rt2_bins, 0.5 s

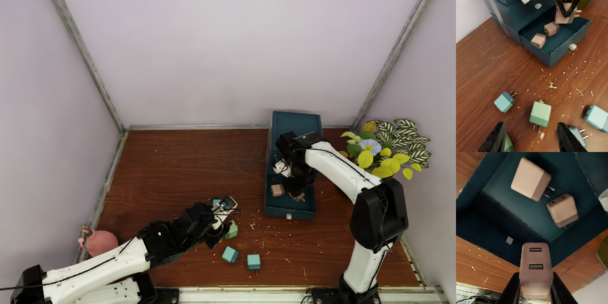R 318 -187 134, 2 -14 -99, 61 -78 13, 28. L 198 69 180, 60 -52 -61, -74 -66 -15, 51. Camera -122 48 893, 63 1 -78, 1 -100 0

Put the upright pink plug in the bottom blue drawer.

0 129 128 94 128 128 128 222 128 128 128 128 128 128 124
